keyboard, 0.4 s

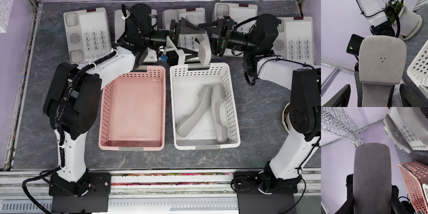R 115 608 436, -96 3 28, -8 93 -36, 46. L 105 583 383, 99 2 -12, -7 89 -45, 73. Camera 796, -1 95 30, 100 1 0

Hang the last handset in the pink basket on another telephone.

R> d59 f16 w41 i13 e13 l16 x45 L> d19 f20 w15 k27 q8 j10 x6
